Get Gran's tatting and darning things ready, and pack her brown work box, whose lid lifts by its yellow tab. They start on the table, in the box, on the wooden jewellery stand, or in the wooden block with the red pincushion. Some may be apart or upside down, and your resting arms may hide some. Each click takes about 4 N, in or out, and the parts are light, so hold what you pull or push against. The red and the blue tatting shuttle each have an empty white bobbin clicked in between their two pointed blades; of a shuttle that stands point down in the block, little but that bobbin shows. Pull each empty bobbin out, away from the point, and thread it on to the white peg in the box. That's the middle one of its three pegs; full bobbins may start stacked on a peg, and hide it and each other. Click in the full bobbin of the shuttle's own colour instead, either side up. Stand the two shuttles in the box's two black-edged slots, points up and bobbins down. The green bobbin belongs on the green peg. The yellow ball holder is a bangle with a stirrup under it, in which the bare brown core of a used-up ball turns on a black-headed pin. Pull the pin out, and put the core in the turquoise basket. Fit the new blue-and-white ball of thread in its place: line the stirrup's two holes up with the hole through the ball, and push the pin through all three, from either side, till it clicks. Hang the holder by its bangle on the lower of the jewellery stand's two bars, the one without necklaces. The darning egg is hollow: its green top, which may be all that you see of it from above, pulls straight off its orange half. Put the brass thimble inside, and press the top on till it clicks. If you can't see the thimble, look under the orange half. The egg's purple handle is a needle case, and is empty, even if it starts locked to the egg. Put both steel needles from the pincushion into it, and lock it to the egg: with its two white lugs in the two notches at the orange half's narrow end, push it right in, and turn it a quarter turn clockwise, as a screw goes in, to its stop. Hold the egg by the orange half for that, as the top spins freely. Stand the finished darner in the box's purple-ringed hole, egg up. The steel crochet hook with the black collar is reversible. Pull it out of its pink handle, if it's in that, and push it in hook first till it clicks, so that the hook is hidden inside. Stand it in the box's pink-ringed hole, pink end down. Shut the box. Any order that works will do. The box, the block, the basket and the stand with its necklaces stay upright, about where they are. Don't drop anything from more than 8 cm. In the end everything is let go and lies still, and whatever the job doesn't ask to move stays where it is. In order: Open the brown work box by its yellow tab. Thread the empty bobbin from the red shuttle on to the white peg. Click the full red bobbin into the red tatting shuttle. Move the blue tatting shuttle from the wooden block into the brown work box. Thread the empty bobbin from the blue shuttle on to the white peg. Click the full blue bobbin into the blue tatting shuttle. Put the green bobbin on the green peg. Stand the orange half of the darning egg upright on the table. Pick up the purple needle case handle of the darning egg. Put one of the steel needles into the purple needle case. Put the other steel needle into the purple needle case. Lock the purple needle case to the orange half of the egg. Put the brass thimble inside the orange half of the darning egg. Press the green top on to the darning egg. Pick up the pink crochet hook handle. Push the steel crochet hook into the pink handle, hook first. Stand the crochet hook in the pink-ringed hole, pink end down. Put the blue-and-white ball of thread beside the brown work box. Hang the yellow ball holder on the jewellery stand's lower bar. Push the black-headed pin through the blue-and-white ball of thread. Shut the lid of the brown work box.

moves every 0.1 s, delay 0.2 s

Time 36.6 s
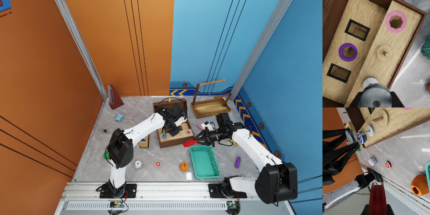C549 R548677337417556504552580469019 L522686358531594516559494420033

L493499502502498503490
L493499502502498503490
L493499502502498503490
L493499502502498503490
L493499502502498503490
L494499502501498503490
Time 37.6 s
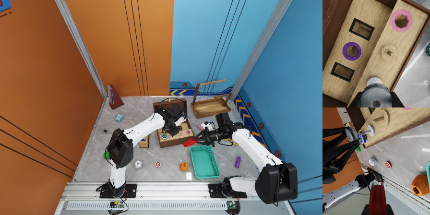C549 R548677337417556504552580468019 L521686359529594518560497420033

L497499498
L497499498
L497499498
L497499498
L497499498
L498498499
L499498500
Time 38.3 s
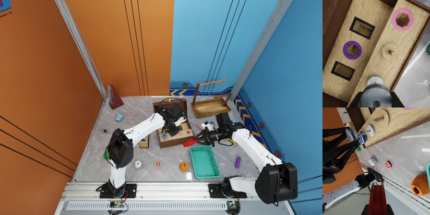C549 R548677337417556504552580468019 L521686359528594518561497421033

L499498500
L500498501
L500497501
L498502502
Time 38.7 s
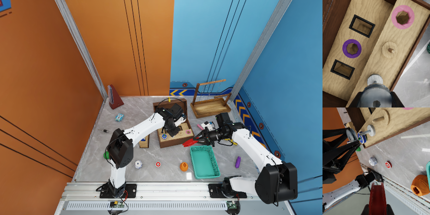C549 R548677337417556504552580468019 L520686358528594518561497421033

L495507503
L496507502
L498503502
L501496504503500497490
L501496504502500498490
L501496504502500498490
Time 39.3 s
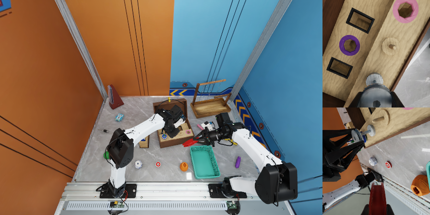C549 R548677337417556504552580468019 L519689357526595516561497421033

L501496504
L501496504
L501496504
L501496504
L501496504
L500496504
L500497502
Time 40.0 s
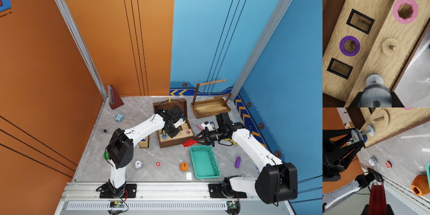C549 R548677337417556504552580468019 L519689358527595517561497421033

L500497501
L500497500
L500497500
L500497500
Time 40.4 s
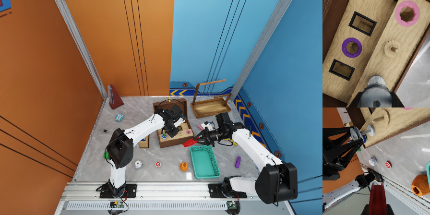C549 R548677337417556504552580469019 L519689359527595518561497421033

L500497500
L500497500
L500497500
L500497500
L500497500
L500497500
L500498500
L500498500
L500498500
L501497499
L501497499
L502497498
L502497497501501499490
L502498497
L503500497
L503503498
L503505498
L502508498
L502511498
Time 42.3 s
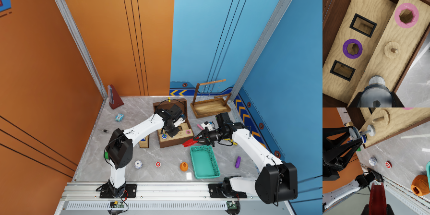C549 R548677337417556504552580469019 L520688359528594519561497421033

L502511498
L500500500500500500490
hold
hold
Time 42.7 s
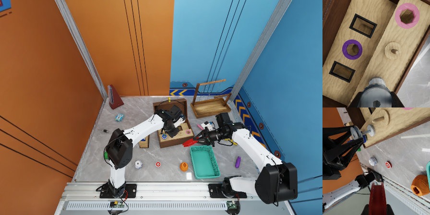C549 R548677337417556504552580469019 L520689359529594519561497421033

hold
L500498499
L501496498
L501496496
L501497495500501500490
L501498494
L500499494
L500500494
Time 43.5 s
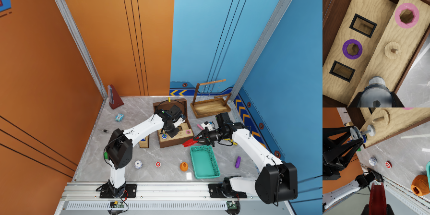C549 R548677337417556504552580469019 L520689359529594519561497421033

L500502495
L500505496
L501507498501500499490
L501509499
L501509500
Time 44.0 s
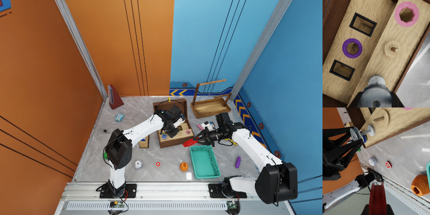C549 R548677337417556504552580469019 L519689358529594519561497421033

L502507500
L502507500
L502507500
L502507500
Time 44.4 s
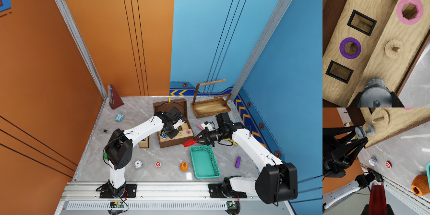C549 R548677337417556504552580469019 L519692358529594519561497421033

L501508500500500500490
L501510499
L500512499
L500511499
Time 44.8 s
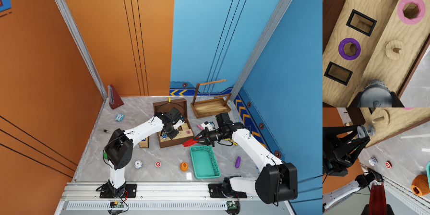C549 R548677337417556504552580469019 L519693358529594520561497421033

L501507500
L501505500
L501504499
L500505499
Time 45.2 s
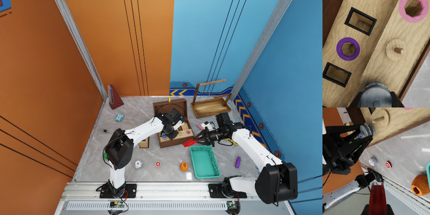C549 R548677337417556504552580469019 L519695358530593520561497421033

L500505499
L500505499
L500505499
L500505499
L500504499
L500503499
L500502499
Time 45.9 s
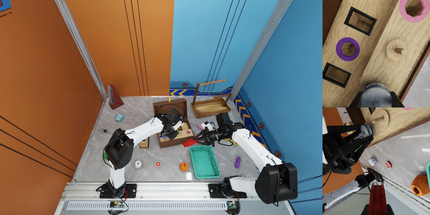C549 R548677337417556504552580469019 L519695358530593520561497421033

hold
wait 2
L500501499499500501514
L500501499499500501513
L500501499499500501512
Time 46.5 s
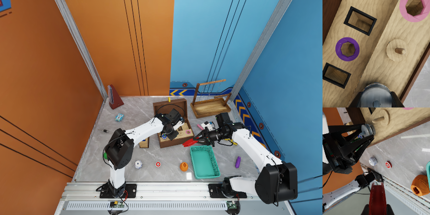C549 R548677337417556504552580469019 L519696358530593520561497421033

hold
L500499499
L500498499
L500484500
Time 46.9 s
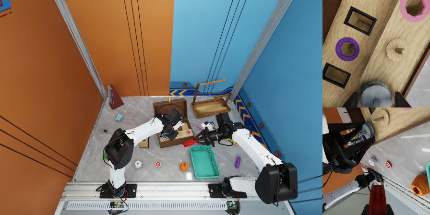C549 R548677337417556504552580469019 L519696358530593520561497421044

L501470501
L498464496500505501500
L494466488499510503500
L483478472498522507500
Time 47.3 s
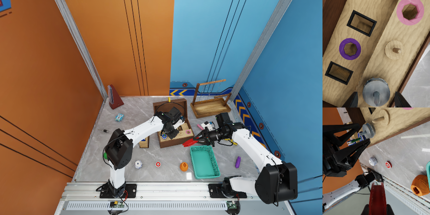C549 R548677337417556504552580469019 L520690359530593520561498421044

L478479462498533508500
L473482451498545507508
L470488443497553507508
L467507437496559506500
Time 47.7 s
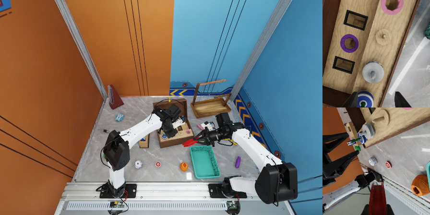C549 R548677337417556504552580469019 L516684354528595515544501410046

L468520435496562505500
L469535437495561502500
L473541442496560498500
L480542451496554494500
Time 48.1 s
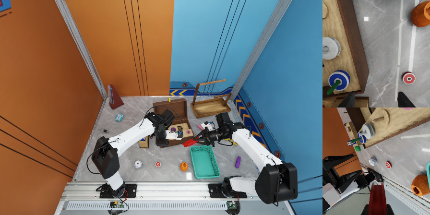C549 R548677337417556504552580469019 L506686337524597498493499400052

L487539459497548491500
L495532471498537489500
L499528477499529489500
L503523486499519491500
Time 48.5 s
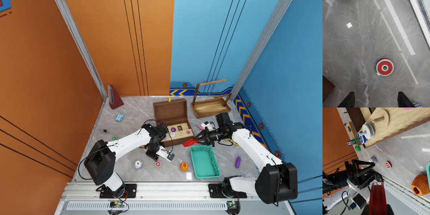C549 R548677337417556504552580469019 L496701322517597481447493416052

L506521491500512492500
L507512495499507494500
L506507494498504495500
L505502494497503497500
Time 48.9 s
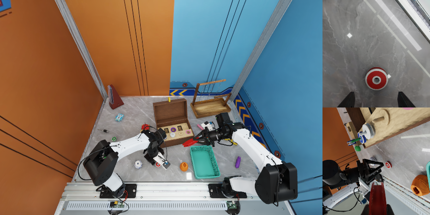C549 R548677337417556504552580469019 L495709318519596479432497426052

L502502492496502498500
L501502491495502499500
L500502490495502499500
L500502490495501500500
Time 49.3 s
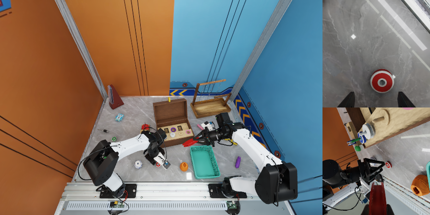C549 R548677337417556504552580469019 L496710319521596481430501428052

L500503490495501500500
L500502490495501500500
L500502490495501500500
L499502490495501500500
L499502490495501500500
L499502491495501500500
L499502491495501500500
L499502490495501500500
L499502490495501500500
L499502491495501500500
L499502491495501500500
L499502491495501500500
L499502490495501500500
L499502490495501500500
L499503491495501500500
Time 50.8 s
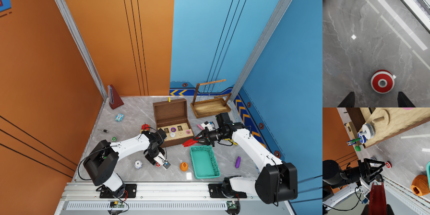C549 R548677337417556504552580469019 L497710319522596481430501429052

L499503491495501500500
L498503491495501500500
L498503492495500501500
L498503492496500501500
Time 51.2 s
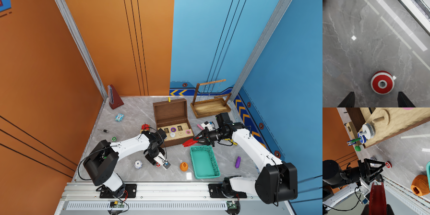C549 R548677337417556504552580469019 L497710319522595480430501429052

L498503492496500501500
L498503492496500501500
L498503492496500501500
L498503492496500501500
L498502493496500501500
L498502495497500501500
L498501496
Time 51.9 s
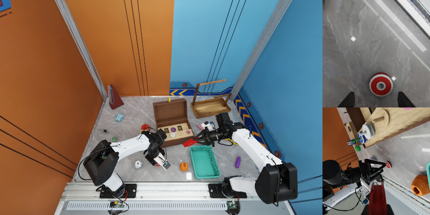C549 R548677337417556504552580469019 L497710318522595479429501429052

L498500497
L498500497
L498507497
L498514497
L499520497
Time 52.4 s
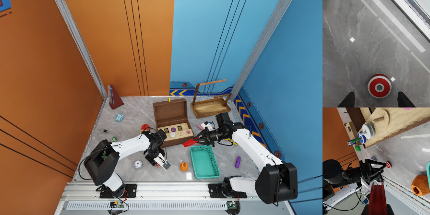C549 R548677337417556504552580469019 L497711318522595478429500429052

L501521499
L504513502
L505506504
L506501504
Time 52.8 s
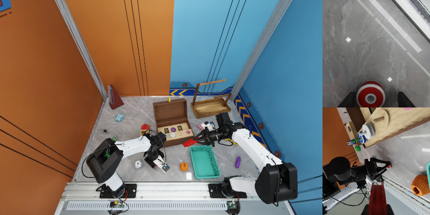C549 R548677337417556504552580469019 L495717316520595475429496429052

L504500503
L503500501
L502500501
hold
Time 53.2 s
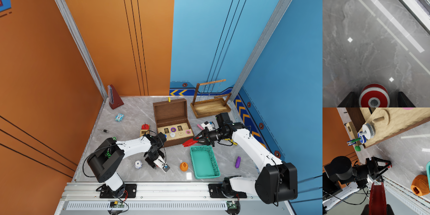C549 R548677337417556504552580469019 L496718316521595476429498430052

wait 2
L501500501499499499460
L501500501499499499460
L501500501499499500467
L501500500500500500468
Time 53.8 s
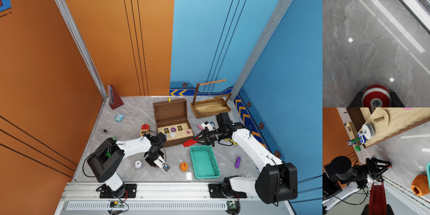C549 R548677337417556504552580469019 L496718316521595476429498430033

L501500501500500500468
L500500501500500500468
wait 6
L500492501
L500483500
L502475502499497499490
L505469505499494497490
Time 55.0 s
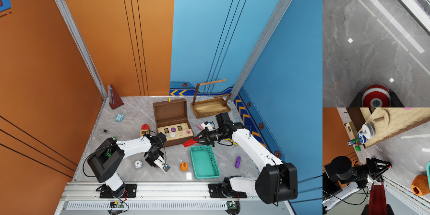C549 R548677337417556504552580469019 L496717316521595476429498430033

L514466509496484492490
L521465513493474489490
L530463518487464485490
L538460521483459482490
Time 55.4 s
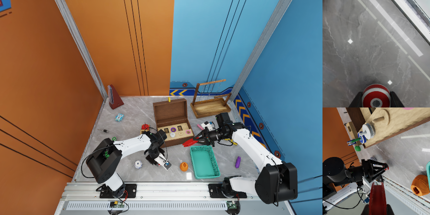C549 R548677337417556504552580469019 L498711318525593475434497425033

L546456525479456479490
L550454526476456477490
L549454526475461477490
L547456525474465478490
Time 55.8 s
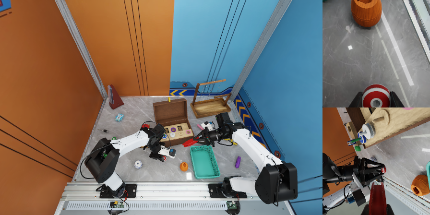C549 R548677337417556504552580469019 L507703323547584473467489406033

L543461522478474482490
L539465518482480485490
L535469516489488489490
L533470513494493491490
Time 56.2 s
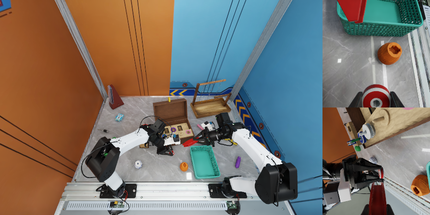C549 R548677337417556504552580469019 L518695329568568474496468405033

L525476511499496493490
L517482507501498495490
L509487506502498496490
L507488506502499496490
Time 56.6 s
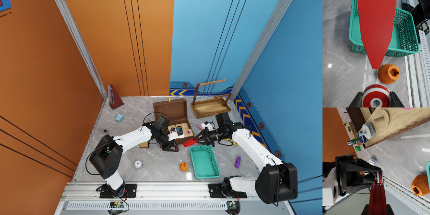C549 R548677337417556504552580469019 L525690332574562474502460408033

L507488506503499496490
L507488506503500496490
L507488507504500496490
L507488506504500496490
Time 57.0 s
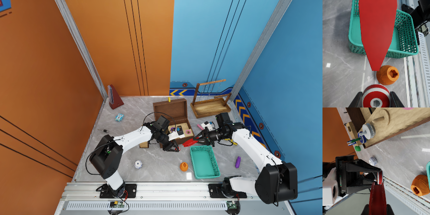C549 R548677337417556504552580469019 L526690331574562474503459409033

L507489506504500496490
L507489506504500496490
L507489506504500496490
L507489506504500496490
L507489506504500496490
L506489506504500496490
L505491504503500497490
L502494502
L501496501
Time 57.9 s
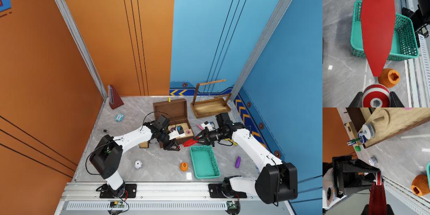C549 R548677337417556504552580469019 L527688333575561476502461408033

L501496501
L501496501
L501496501
L501496501
L501496501
L501497501
L501497500
L500497500
L500498500
L505496501
L510494502
L509495502
L505499502
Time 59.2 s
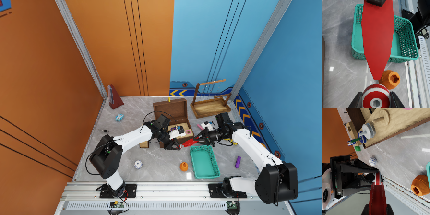C549 R548677337417556504552580469019 L528687333576561476502462408033

L501503501
L501503501
L501503501
L501503501
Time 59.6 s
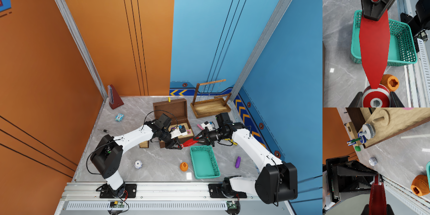C549 R548677337417556504552580469019 L530685333576560476501462408033

L501503501
L501503501
L501502502
L500502502
L500502502
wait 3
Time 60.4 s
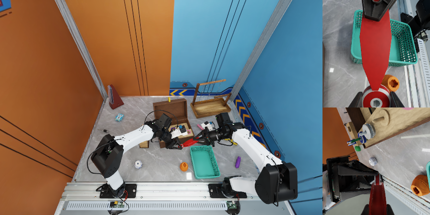C549 R548677337417556504552580469019 L530686334576560476501461408033

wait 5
L502499501
L504498502
R500500499 L507495503501500499490
R499501499 L509492503
R499501498499500500490 L511487503503501496490
R499501497 L513483504504501494490
R499502497498500500490 L515479505505502492490
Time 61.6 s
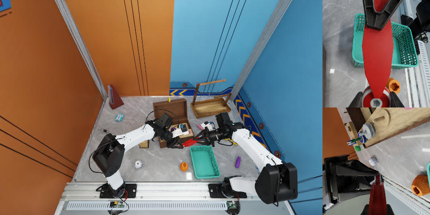C549 R548677337417555504552580469019 L532685334577560476501462408033

R499503496497499500490 L520474507507502490490
R499503495497499500490 L524469507508503488490
R499505495496499499490 L525467508508503488490
R499505494496499499490 L524466508507502488490
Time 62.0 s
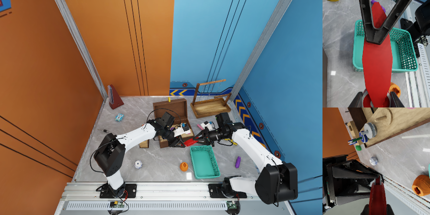C549 R547677337416555504551580469019 L535682335578559477499464407033

R499505494496499499490 L525462508508503486490
R498504493495499500490 L523463508509503486490
R498504493495499500490 L522463508510503485490
R498504493495499500490 L522463508510503485490
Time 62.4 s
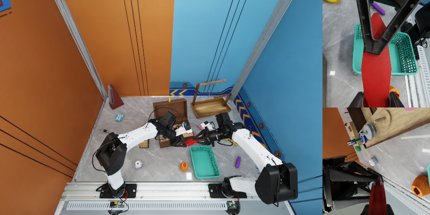C549 R548677337417555505552580469019 L536682336577559476500462407033

R497504493495499500490 L521463508510503485490
R499503495496499500490 L515473507508502489490
R500502497497500500490 L509482507505500494490
R501502499498500500490 L503492504502499498490
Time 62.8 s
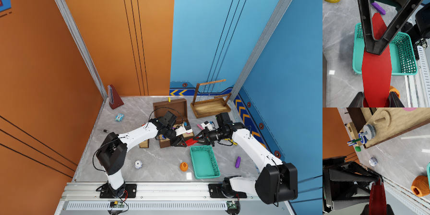C549 R548677337417556505552580469019 L537682336577559476501462408033

R502501500499501500490 L498501502499498502490
R502501500 L498501502
R502501500 L498500502
hold
R502501500
hold
